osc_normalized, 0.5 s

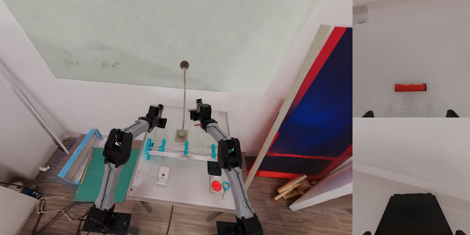R 698 -113 74, 85 24 -47, 27 -96 0, 78. L 604 137 53, 66 -20 -72, -27 -96 1, 69. Camera -64 -4 883, 65 3 -76, 7 -100 2

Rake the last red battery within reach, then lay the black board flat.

[-0.039, -0.009, -0.079, -0.026, 0.080, 0.004, -0.59, 0.000, 0.000, 0.000, 0.000, 0.000, 0.000, -0.43]
